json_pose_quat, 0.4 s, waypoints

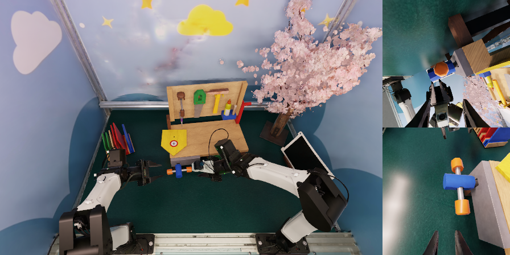R 253 18 126, 11 73 -68, 98 5 21, 23. L 253 197 141, 35 -82 -46, 90 15 41, 42. Camera -124 68 897, 63 -1 -77, -1 -100 1
{"right": {"position": [0.253, 0.018, 0.126], "rotation": [0.215, -0.599, -0.694, -0.338], "gripper": 0.023}, "left": {"position": [0.253, 0.197, 0.141], "rotation": [0.490, 0.629, 0.578, -0.175], "gripper": 0.042}}

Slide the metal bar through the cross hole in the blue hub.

{"right": {"position": [0.248, -0.022, 0.141], "rotation": [0.189, -0.714, -0.548, -0.393], "gripper": 0.000}, "left": {"position": [0.244, 0.202, 0.174], "rotation": [0.579, 0.657, 0.476, -0.079], "gripper": 0.034}}
